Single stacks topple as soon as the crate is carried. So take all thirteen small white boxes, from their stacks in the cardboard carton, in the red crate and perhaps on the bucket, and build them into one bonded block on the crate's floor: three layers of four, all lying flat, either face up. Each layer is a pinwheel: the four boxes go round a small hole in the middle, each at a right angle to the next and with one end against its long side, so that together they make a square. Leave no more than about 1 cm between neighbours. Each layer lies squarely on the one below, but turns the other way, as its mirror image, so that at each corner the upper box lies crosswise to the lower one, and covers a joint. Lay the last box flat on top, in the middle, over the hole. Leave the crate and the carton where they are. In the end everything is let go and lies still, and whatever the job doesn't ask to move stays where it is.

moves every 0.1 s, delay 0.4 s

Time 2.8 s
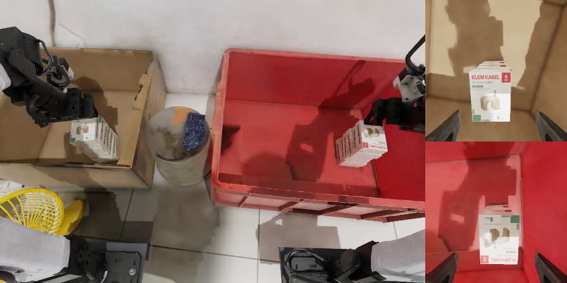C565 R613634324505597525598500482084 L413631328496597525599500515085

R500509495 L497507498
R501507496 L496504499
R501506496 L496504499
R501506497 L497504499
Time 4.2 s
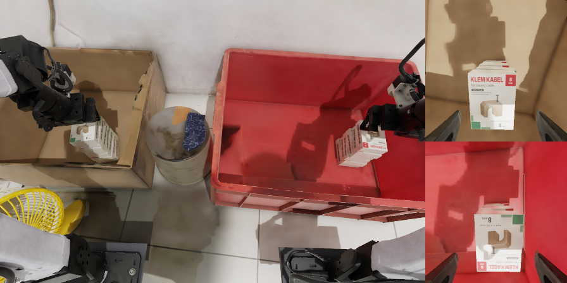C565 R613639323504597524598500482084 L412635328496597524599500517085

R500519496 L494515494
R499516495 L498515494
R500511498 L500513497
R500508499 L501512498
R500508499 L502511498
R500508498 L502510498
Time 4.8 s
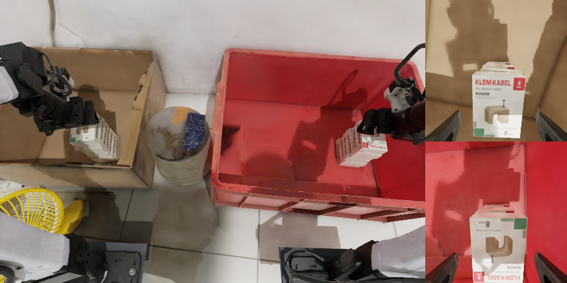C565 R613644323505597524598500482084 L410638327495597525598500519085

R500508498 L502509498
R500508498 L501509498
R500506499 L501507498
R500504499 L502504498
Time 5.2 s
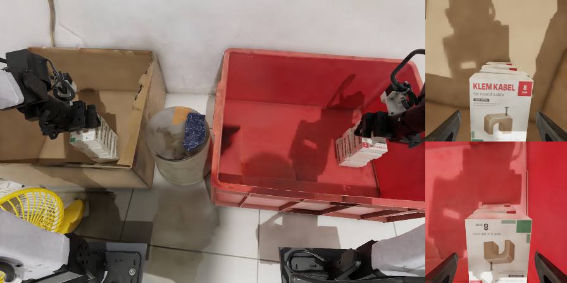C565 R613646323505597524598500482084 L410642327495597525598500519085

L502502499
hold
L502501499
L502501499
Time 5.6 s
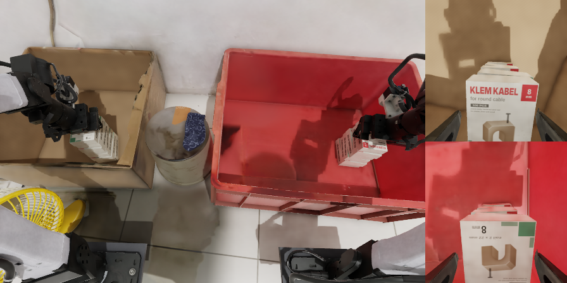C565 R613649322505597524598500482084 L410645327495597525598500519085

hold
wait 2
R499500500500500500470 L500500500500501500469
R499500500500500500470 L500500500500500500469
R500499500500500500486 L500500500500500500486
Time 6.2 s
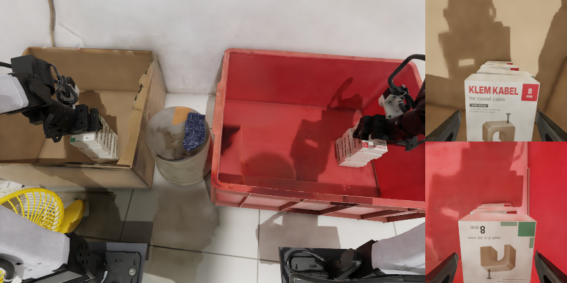C565 R614649322505597524598500482084 L410645327495597524598500519085

R499499501500500500490 L500500500500500500489
R500499501500500500490 L500500500500500500489
R500499501500500500490 L500499500500500500489
R501492503502500499490 L500493502502500500490
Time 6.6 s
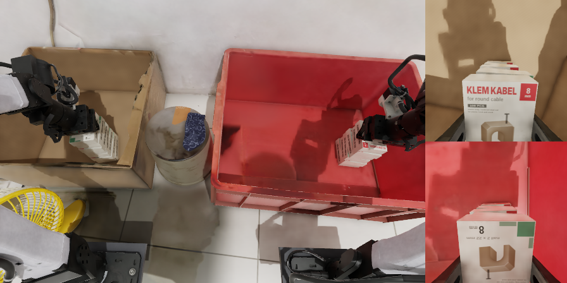C565 R613649322505597524598500482065 L410645327495597524598500518065

R502485505504500498490 L499486505504500501490
R502473505504500498490 L499475505505500501490
R502461505505500498490 L499463504505500501490
R497440506506499497490 L503448504506500501490
R494422512508499496490 L505435510508499502490
R487429515510499495490 L511433515509499502490
R480446516510499495490 L518437514509498502490
R479467510507500497490 L518451512508498502490
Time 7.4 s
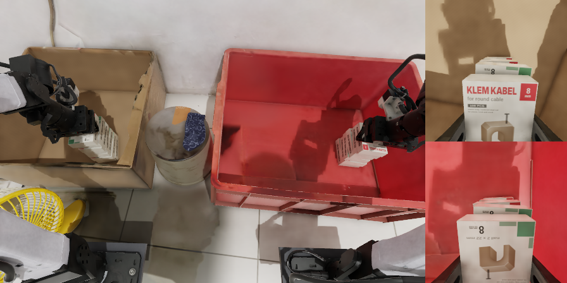C565 R612647319503598520598501482065 L411643324496598521598500518065

R475482505504501499490 L520458509507497502490
R471489501504502499490 L521460507507496502490
R464495499503502499490 L524461507507497501490
R464498500504502499490 L523461508508496501490
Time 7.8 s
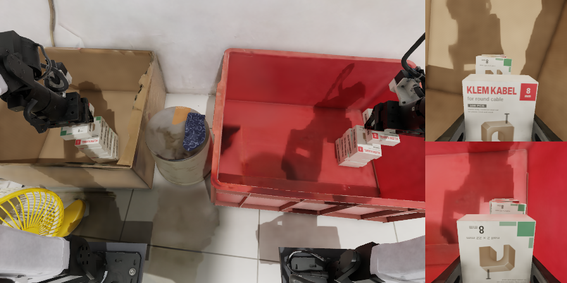C565 R607631321504597525599500485065 L415629324497597523599499517065

R467502501503503499490 L523464508507496501490
R469505500503503499490 L524467506507496501490
R470507499502503499490 L525470506506496501490
R470508499502503499490 L525471505506496501490
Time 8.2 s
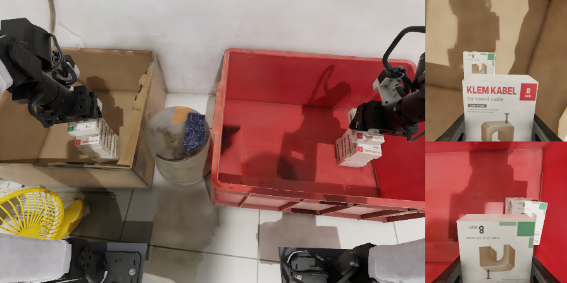C565 R597632321503597525599500487065 L423623323497597523599499517065

R470508500502503499490 L526472505506496501490
R471510500502503499490 L526474505506495501490
R471512498502504499490 L526475505506495500490
R471515497501504500490 L526475505506495500490
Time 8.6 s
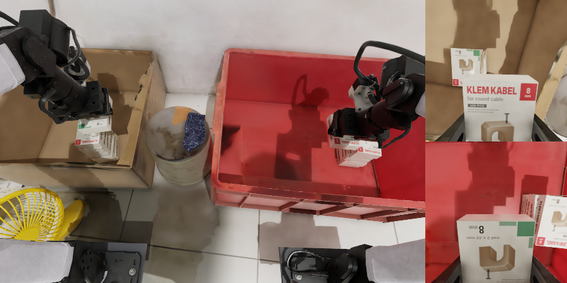C565 R586638320502597524599501489065 L432619323497597522598499517065

R471518496500504500490 L526477505506495500490
R472520496499504500490 L527480505505495501490
R471521495498503499490 L527483504505495501490
R470520496499503499490 L527485504504495501490
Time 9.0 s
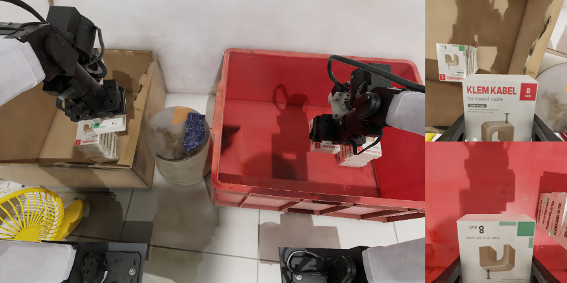C565 R576642319502597525599501490065 L440618322496598521598500518065

R470519497500503499490 L526489504503495500490
R470519496500504499490 L527491505503495500490
R470519496500504499490 L527493504503496500490
R470518496500504499490 L528493504503496501490
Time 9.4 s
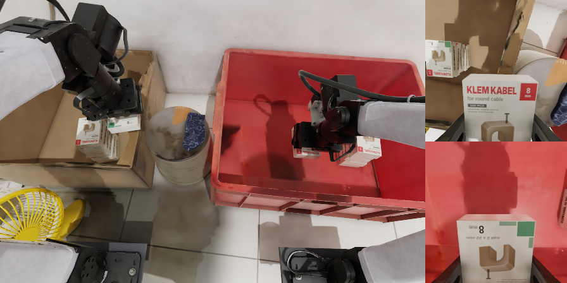C565 R565650318501597524600501491065 L450616322496597522598500519065

R469517497501504499490 L527494504503496501490
R469516497501504499490 L526496505504495500490
R470514497501504499490 L521501505504495500490
R474510498501504499490 L516503506504495500490
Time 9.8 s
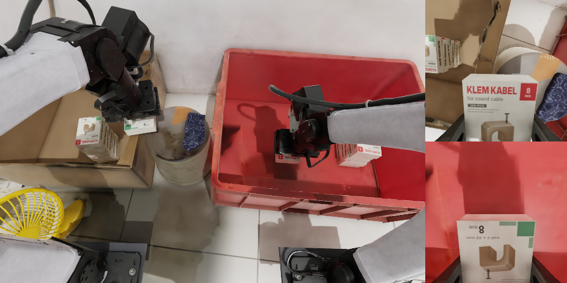C565 R555656317501597524600501492065 L458617321496598521598500520065

R478506502502504499490 L512504506504496500490
R486506506503505500490 L507507504503497501490
R492507510504504500490 L503509501502498501490
R496506511504504500490 L500511499
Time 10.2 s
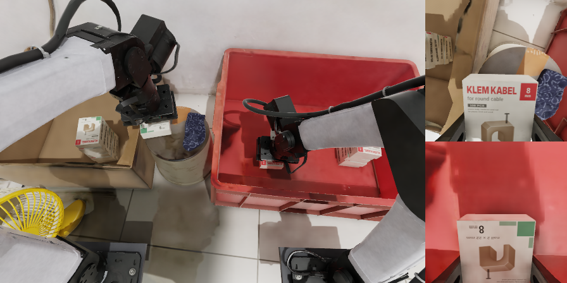C565 R543663314501597522600501493065 L467620321495598521598500521065

R497505509503503499490 L499510499
R497504508503502499490 L500508499
R497504508503502500490 L500508499
R497504508503502500490 L500508499
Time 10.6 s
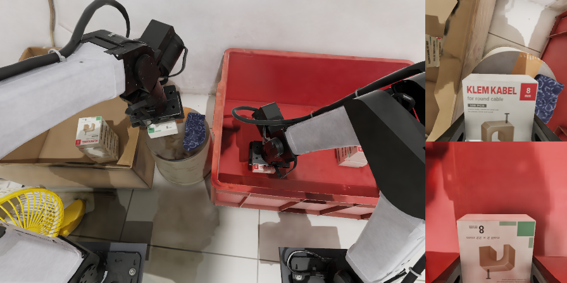C565 R540668313501598522600501492065 L469623322496597523597499523065

R497505506 L500507500
R497502506 L500504500
R498500505
R497497506
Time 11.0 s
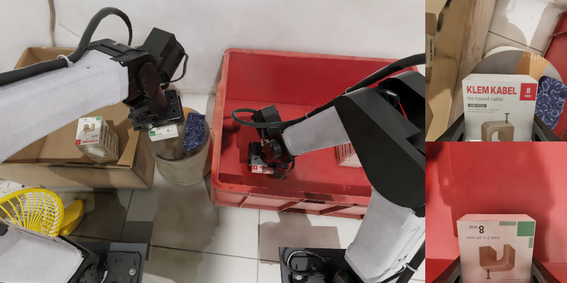C565 R540670314501597523600501491065 L469626322496597523597499523065

R497497506
R497497506
R497497506
R497497506
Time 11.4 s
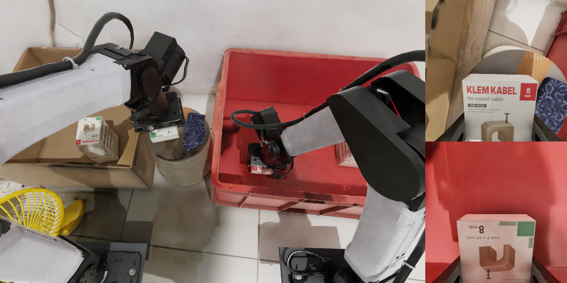C565 R540672313502597523600501491065 L469627322495597523597499523065

R498497506
R498497506
R499498504
R499499502
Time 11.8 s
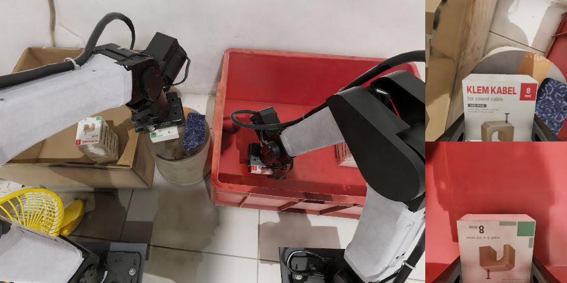C565 R539672314502597523599500490065 L469627322494597524597500524065

hold
hold
R500505500 L500506499
R500510500 L500511499
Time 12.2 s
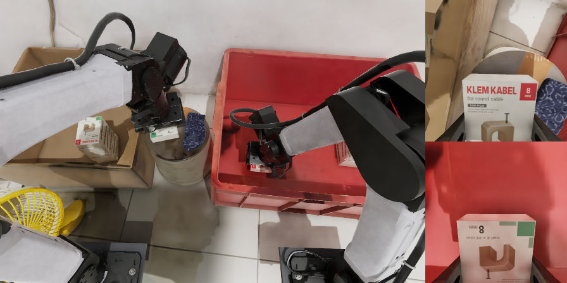C565 R539671315502597524599500489065 L469627322494597524597500524065

R501514498 L500513498
R502513496 L500512498
R501511497 L500510499
R501510498 L500509499
R501510498 L500510499
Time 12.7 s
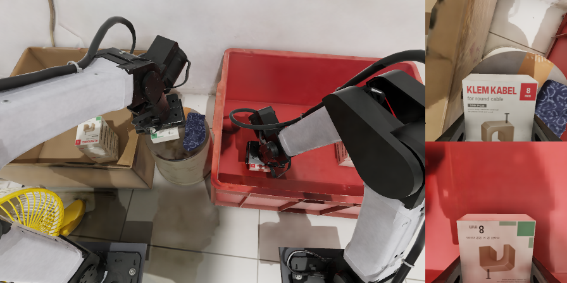C565 R539673316502597526599501489065 L469629322494597525597500524065

R501510497 L500510499
R501507498 L500507499
R501504498 L500504499
R501502498
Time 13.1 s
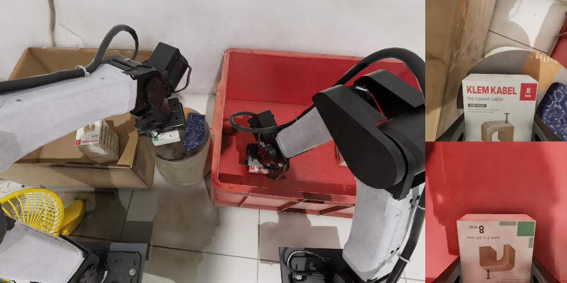C565 R539676315502597525599501489065 L469632322494597525597500524065

R501502499
R501502498
R501502498
R501501498
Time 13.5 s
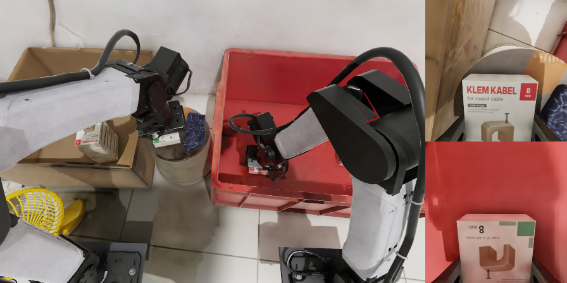C565 R539678315502597525599501489065 L469634321494597524597500523065

R501501498
hold
R501501498
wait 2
R500500500500499500520 L500499501500500499519
R500499501500499500520 L501498502501500499519
R498491507503499501513 L502490503503500498513
R495482513506499502500 L502481504506500497500
R495471513506499502500 L501469504506500497500
R495459514507499502500 L501458503506500497500
R496451512507499502500 L499439503506500497500
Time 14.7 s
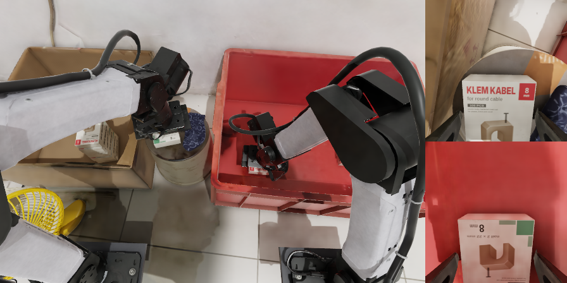C565 R539678315502597525599501489083 L470635322494597524597500524083

R497450510506499502500 L499423507507501497500
R516449508505500500500 L489416511509501496500
R534446509505501499500 L478419512509502497500
R540449510506500499500 L472442510507502498500
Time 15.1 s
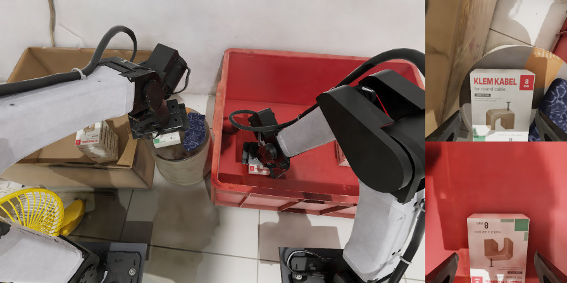C565 R538673316501596527599502489084 L469630320494597523597500524083

R538455508505499499500 L474462509506503498500
R533463502503497498500 L477475505504504498500
R522473501503497499500 L484480503503504498500
R521470504504497500500 L485482503504504497500
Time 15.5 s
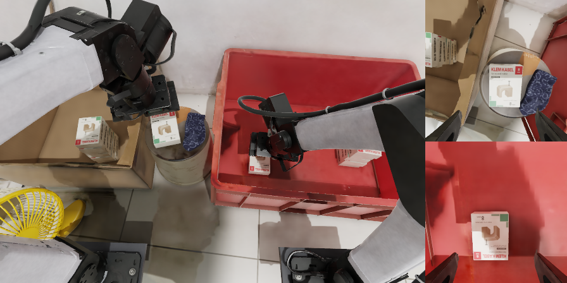C565 R544658318502596529599501487084 L464610321494596526597499524083

R525468503503498500500 L483485503504503497500
R531462505504498500500 L479488503504503498500
R521466510506498500500 L484490501503503498500
R521466511506497500500 L484497500502504498500
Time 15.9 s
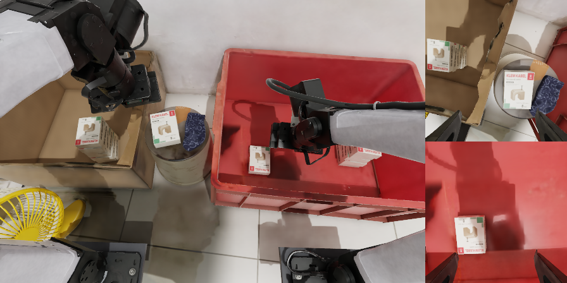C565 R555649318506595530599499486084 L457607322493596527597500524083

R525467507504497500500 L482501500501503498500
R530465507505498500500 L479503500501503498500
R531465509505498499500 L477507500501503499500
R531467508504497499500 L474510501500504499500
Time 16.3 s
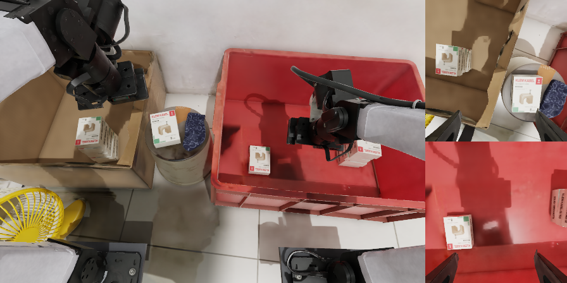C565 R564642318508595530599497484084 L451606324493596528597500524083

R533472507503497500500 L472513500499504499500
R534474507504497500500 L472515501499505498500
R535478507503497500500 L473520501499505498500
R534482507502496500500 L474523501498505498500
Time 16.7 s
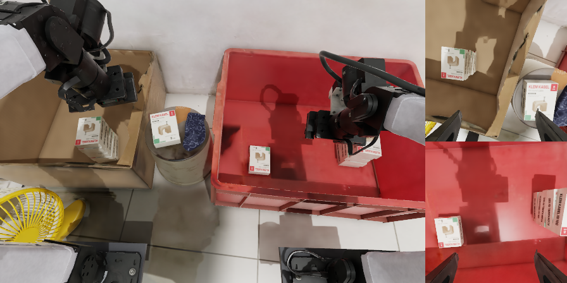C565 R573636318510595529598495483084 L445610325493596527597501524083

R535489507502496500500 L475526499497505498500
R534498505500496500500 L475525499497505498500
R534505503500496501500 L474524500498505498500
R534506505501496501500 L473523501499505498500
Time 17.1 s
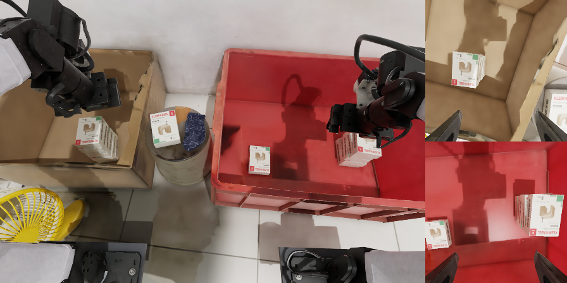C565 R587630320512595529598494481084 L433616326492596527597501524083

R533509507502497500500 L473523500499505498500
R531512508503497500500 L473523500499505498500
R526515507503497500500 L475521500499505498500
R522515505503497500500 L478518500499505497500
